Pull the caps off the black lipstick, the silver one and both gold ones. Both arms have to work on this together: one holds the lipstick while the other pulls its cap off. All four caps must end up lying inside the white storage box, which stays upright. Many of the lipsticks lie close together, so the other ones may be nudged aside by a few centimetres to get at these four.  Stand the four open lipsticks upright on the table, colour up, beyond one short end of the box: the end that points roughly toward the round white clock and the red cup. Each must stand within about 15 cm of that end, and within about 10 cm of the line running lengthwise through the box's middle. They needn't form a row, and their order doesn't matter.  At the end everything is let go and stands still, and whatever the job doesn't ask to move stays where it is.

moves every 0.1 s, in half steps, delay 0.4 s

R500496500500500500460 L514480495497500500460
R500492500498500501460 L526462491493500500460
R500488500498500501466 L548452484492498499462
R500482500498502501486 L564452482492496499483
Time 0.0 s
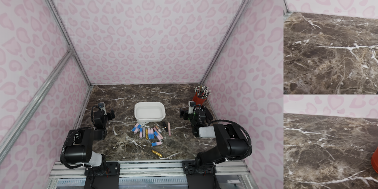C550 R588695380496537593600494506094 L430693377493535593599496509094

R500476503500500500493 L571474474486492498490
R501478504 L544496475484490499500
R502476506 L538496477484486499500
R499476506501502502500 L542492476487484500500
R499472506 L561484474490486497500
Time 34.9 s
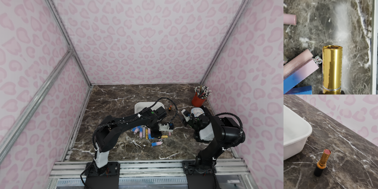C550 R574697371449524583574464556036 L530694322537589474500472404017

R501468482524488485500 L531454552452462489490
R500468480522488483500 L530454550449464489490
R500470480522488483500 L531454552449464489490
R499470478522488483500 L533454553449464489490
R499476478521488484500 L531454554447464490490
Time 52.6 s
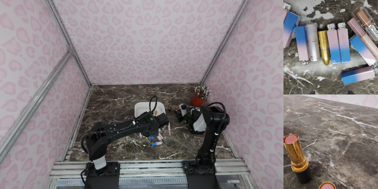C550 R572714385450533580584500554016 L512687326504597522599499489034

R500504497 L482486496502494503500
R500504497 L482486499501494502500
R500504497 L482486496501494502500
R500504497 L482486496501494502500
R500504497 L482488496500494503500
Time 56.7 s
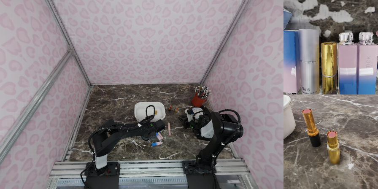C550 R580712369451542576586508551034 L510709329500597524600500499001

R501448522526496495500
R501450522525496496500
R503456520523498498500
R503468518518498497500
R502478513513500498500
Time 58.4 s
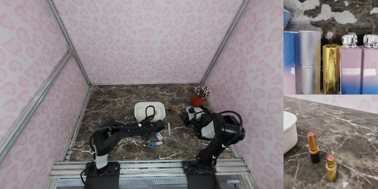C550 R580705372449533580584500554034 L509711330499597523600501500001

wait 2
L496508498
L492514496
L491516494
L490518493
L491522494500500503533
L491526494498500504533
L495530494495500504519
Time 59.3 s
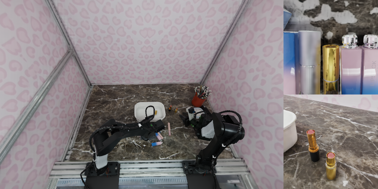C550 R580705372449534579584500554034 L509711330500597524600500500001

L506516498
L514508502
L514512502
L514512502
L514512502
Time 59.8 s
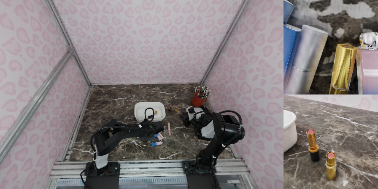C550 R580705372449534579584500554034 L507715329497597523600503500034

L514512502
L514512502
L514512502
L514512502
L514512502
L514512502
R497490500505498496506 L514512502501500494466
R497482500510496493506 L513512500501500494466
R494468502517492490500 L505510496499502498484
R492454503525490486500 L500510493497502500484
R486444505531486484500 L500496493497502500484
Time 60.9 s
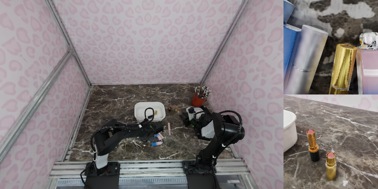C550 R580705372449534579584500554035 L507715329498597523600502500025

R485440506534484482500 L501480494
R482438509535484483500 L503450498494502492490
R481436512537486482500 L504422502492500483490
R484444512532488486500 L508412504493500480490
R480446513532488486500 L519390516494502472490
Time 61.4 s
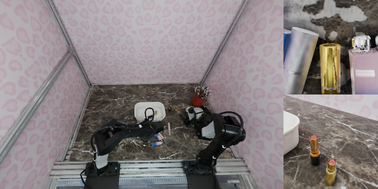C550 R579702372448530580582492556039 L508715329499597524600501501016

R477446512531488484500 L527382522493504468490
R476448511529488486500 L524388522492506469490
R476448511529488486500 L523388528490506467490
R476446511532488486500 L524388529490508467490
R476450511530488487500 L526392531490508467490
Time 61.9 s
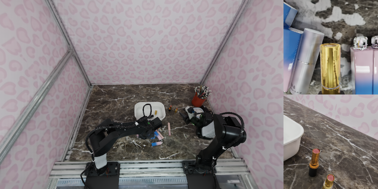C550 R578696374446524580578478559039 L507708331503598520600496504016

R472450513530486487500 L529394538492508466490
R472452513530486487500 L531398542492508466490
R472456513528488487500 L530406540493510468490
R471462512528488487500 L531420547490510467490
R470466510526488485500 L532430549489510468490
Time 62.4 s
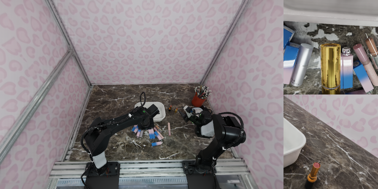C550 R574691376442518580572465560039 L510693339518597514598481507016

R471468512525488486500 L533434550489510468490
R471472512525488486500 L538434554490510467490
R470474513526488488500 L539434555492512466490
R471478512523490488500 L540438553492510466490
R467476513526488488500 L539442555491510464490
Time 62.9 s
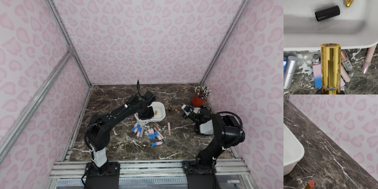C550 R570686379438512578565451559039 L513682352533594510594466510016

R465472514528488487500 L542444559491510462490
R470476513524490489500 L538446544493510465490
R467478513525488486500 L539450538492510463490
R462478513526486485500 L541450534490510460490
R456478515531484484500 L543448537491508454490
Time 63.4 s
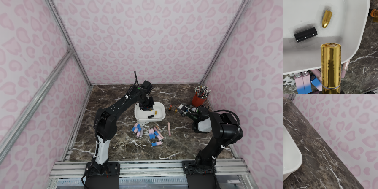C550 R566683382434507575557440557039 L518677367547588504587453513016

R454480515531484484500 L541454537489508453490
R457482513532484483500 L539454525490506450490
R461482512532484483500 L544448525492506446490
R464482509532484483500 L544444519493506445490
R466486505532482483500 L542448516493506445490
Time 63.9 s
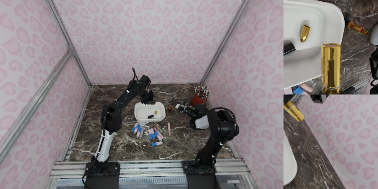C550 R560680386428503570547429552039 L523676378561579498578440518016

R474488499523486488500 L534456509496506458490
R476490498522488489500 L533458507497506462490
R476490498520490490500 L533454507499506463490
R476492501518490491500 L529456506499506463490
R476492501515490494500 L528460504500504467490
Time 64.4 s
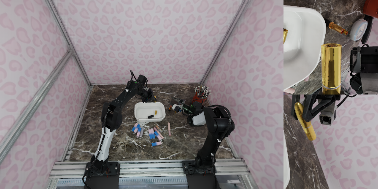C550 R554678389422500563535417543039 L527676383577563493563427525016

R476494501512492493500 L528456504502504469490
R476492501511494494500 L530450503506506471490
R480496500508494497500 L524446499506506475490
R487500500 L519448498509508478490
R492502499 L515452494507508482490
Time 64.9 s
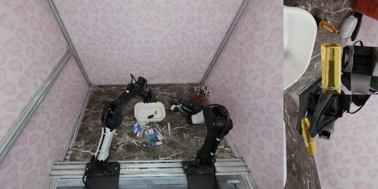C550 R551678389419498558528411537039 L530678384584553490553421531016

R492500499 L514452492508508484490
R493500500 L512454493508508484490
R494500499 L512454493508508484490
R494500499 L510458493508506487490
R494500499 L508464494506504491490
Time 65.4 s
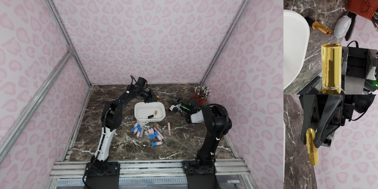C550 R549677389417498556526410534039 L532677385587549491549419532016

L504470495505502494490
L500474497505502496490
L499478498
L499482498
L499486498
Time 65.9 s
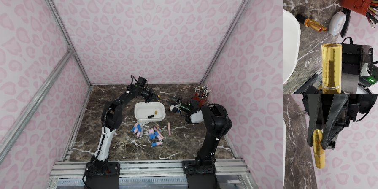C550 R549677389417498555525410534039 L533675385589544489545416530016

L500492500
hold
hold
hold
hold
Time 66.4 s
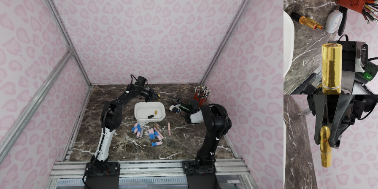C550 R548677389417498555525410535039 L533672384590543490544415529016

L498504501
L498504501
L498504501
R477498510 L500504503
R454498519 L501504502
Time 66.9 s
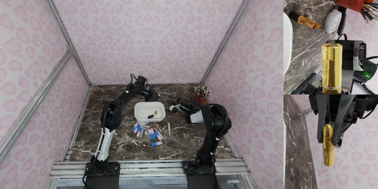C550 R548677389417498555525410535039 L533671384590543490544415528016

R457500520 L501504502
R461504522497506500500 L501506502
R472510523494508499500 L500506503
R480510523494510499500 L500506503
R478510521494508499500 L500506503
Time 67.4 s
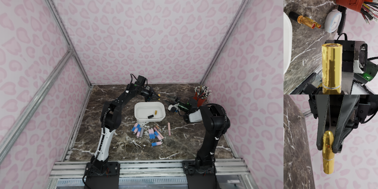C550 R544676390415496553524409533039 L533671384590543490544415528016

R483512520493508500500 L501506502
R486510518493508500500 L501506502
R488510517494506499500 L500506503
R489510516494506499500 L500506503
R489508516494506499500 L500506500
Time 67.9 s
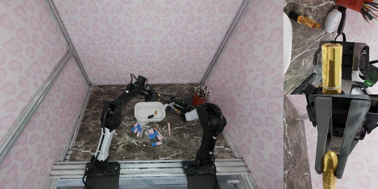C550 R537675392415496553524408532039 L533671384590543490544415528016

R486510515493506498500 L500506500
R487508512493506498500 L500506500
R488508511494506499500 L500506500
R496510511494506499500 L500506500
R500510510494506499500 L500506500
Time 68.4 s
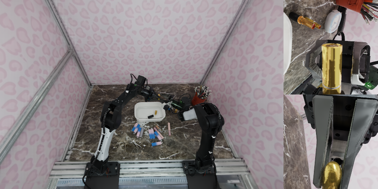C550 R533675394415496553525408532039 L533671385590543490544415528016

R503510510494506499500 L500506500
R503508508494506499500 L500506500
R503508508494504499500 L500506500
R503508508494504499500 L500506500
R502506506 L500506500
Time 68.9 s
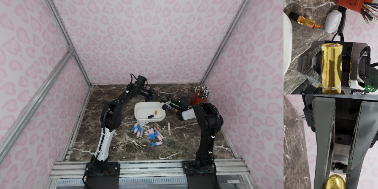C550 R531675395415496553525409532039 L533671385590543490544415528016

R501504504 L500506500
L500506500
L500504500
hold
hold
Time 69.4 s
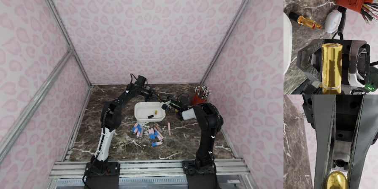C550 R532676396416497555525409533039 L533671385590543490544415528016

R502498499501500502461
R502500499500500500461
R502502496500500500482
R504502495500498500485
R508510514500498500485 L496488481
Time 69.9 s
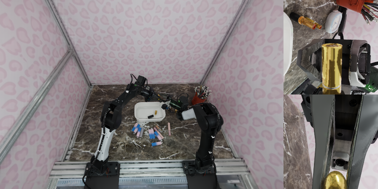C550 R532676396417498556525409534029 L533671385589543490545415528016

R514520532500498500485 L489480463
R517520542 L484470452
R523508550 L485448441
R538500557502512503490 L491432432500508493490
R548504564500518503490 L495428421496512491490
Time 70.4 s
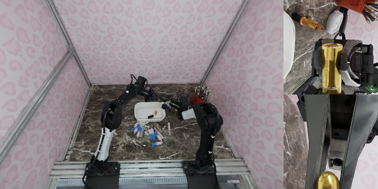C550 R531678396416498555524409535016 L533673385589544490545415528016

R557516565494522502490 L498430414492518489490
R563524570490526503490 L501432409487520490490
R567526569487530502490 L505434406485522486490
R573530573486534501490 L505432401482524486490
R572526569486532501490 L503432405483522488490
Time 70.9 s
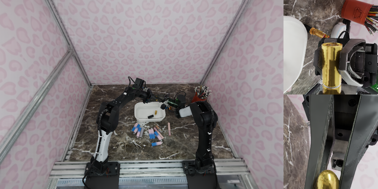C550 R526678397410495543520407532016 L529674386588548502546415527016

R540510540492518503490 L496446448494512492490
R512506523497506502490 L489460463496506495490
R503508518 L487466467
R504508515 L489464468
R504504509 L492458476
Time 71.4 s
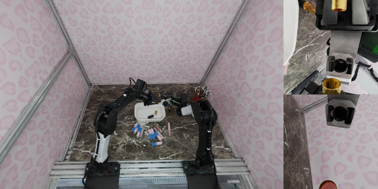C550 R536682407416497554524409533016 L531669375589545492545415528016

R505502504 L493458480504502495490
R505502504 L494462482
R505502504 L495464484
R505502504 L495462486504502495490
R505502504 L496466488
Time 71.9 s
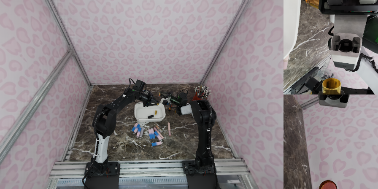C550 R536683409416497555524409533016 L530669372589545490546416529016

R505502504 L497478490
R504502502 L498494494
L499506498
L500510500
L500508500
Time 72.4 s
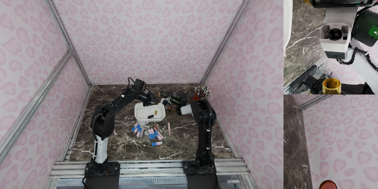C550 R536683410416497555525409533016 L530664371590543491544414527016

L501508502
L500508503
L501508502
L501508502
L501506502
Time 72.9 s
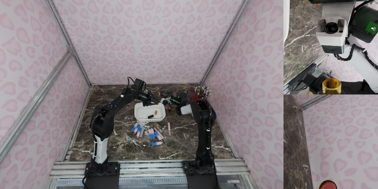C550 R536683410416497555525409534016 L529664370590543490544414528016

L500506503
L500506503
L501506502
L501506502
L501506502
L501506502
L501506502
L501504502
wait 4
R512496493496502501490 L482494509506498505490
R525492486492506503490 L464490515513494510490
R534478475485510506490 L438496524523490520490
R539454465483516510490 L417496533532486529490
R527434472492512509490 L429486526530490523490
R521418472494514512490 L438502517534492525490
